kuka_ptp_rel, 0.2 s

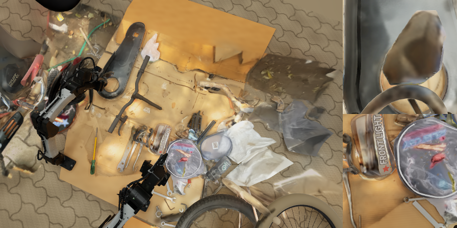R joints -14 78 97 -83 -5 -10, 276 -332 294, 45 -2 -89, -4 -100 0, 94. L joints -1 131 118 -44 1 1, 576 266 116, 54 -2 -84, -3 -100 0, 70. Camera 374 -357 1244, 18 9 -98, 45 -90 0

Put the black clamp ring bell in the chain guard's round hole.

L: PTP_REL {A1 0.03, A2 0.18, A3 -2.37, A4 2.83, A5 0.02, A6 0.03}
L: GRIP(29.3)
